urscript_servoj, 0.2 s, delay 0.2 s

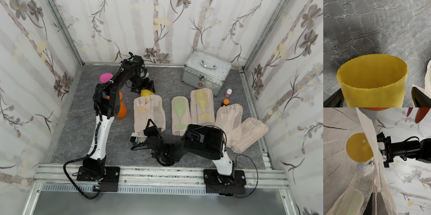R joints 75 117 44 62 60 -94, 246 66 109, 96 24 -12, 5 28 96, 4. L joints -17 142 129 -67 23 -9, 474 102 59, 1 -41 -91, -16 -90 40, 94. Camera -190 9 951, 53 0 -85, 2 -100 1
servoj([1.3170, 2.0438, 0.7708, 1.0783, 1.0533, -1.6345]) # right
rq_move(245) # right
servoj([-0.2946, 2.4860, 2.2456, -1.1696, 0.4083, -0.1655]) # left
rq_move(0) # left

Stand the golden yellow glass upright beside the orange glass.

rq_move(255) # right
servoj([-0.3020, 2.4988, 2.2043, -1.1200, 0.3959, -0.1936]) # left
